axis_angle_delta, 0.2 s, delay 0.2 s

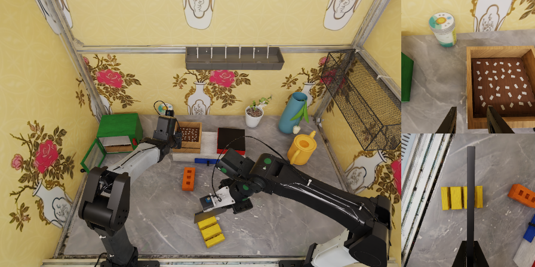R 160 -12 203, 1 35 -94, 93 35 14, 6. L 479 182 158, 75 -6 -66, -9 -100 -1, 34. Camera -130 61 894, 65 0 -76, 0 -100 0

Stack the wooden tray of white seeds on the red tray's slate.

right position: -3.2 -0.9 -2.1; rotation: -0.20 0.94 0.28 8.5; gripper: 0.0
left position: 0.0 0.0 0.0; gripper: 3.3
